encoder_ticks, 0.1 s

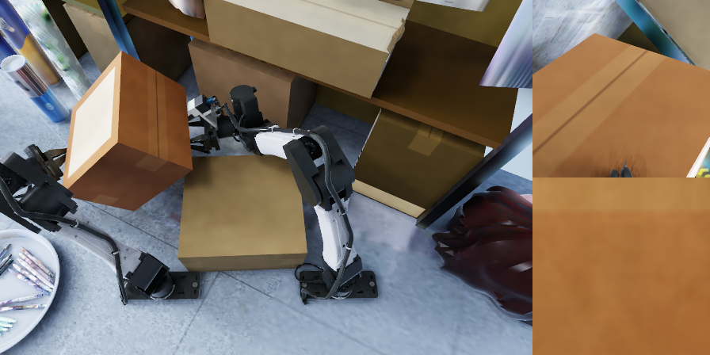R joints 32 119 76 29 -64 -12, 349 172 196, -12 99 -10, 99 12 0, 65. L joints 61 123 98 -93 72 -16, 311 459 179, 76 -59 -28, 59 45 67, 0. Camera -171 -35 890, 49 -1 -87, -1 -100 1
2415,3397,2911,2375,1322,1910,65,2740,3453,3168,985,2869,1861,0

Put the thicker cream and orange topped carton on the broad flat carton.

2430,3341,2881,2433,1301,1960,65,2718,3377,3134,958,2919,1844,0
